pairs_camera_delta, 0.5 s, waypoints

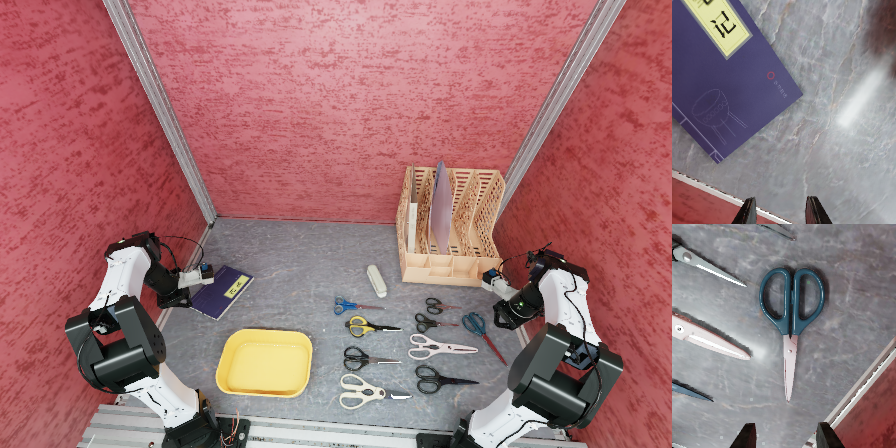R 454 262 763, -5 65 76, 91 -28 30, 33. L -427 219 806, 16 64 75, 45 63 -63, 29. Camera 862, 0 -69 -72

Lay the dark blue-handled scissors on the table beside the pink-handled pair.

R: position x=+2 y=-3 z=-2 rotation rx=+0.7 ry=+1.0 rz=+0.1 grip=+1 | L: position x=+1 y=+0 z=+0 rotation rx=+0.3 ry=-0.3 rz=-0.3 grip=+1
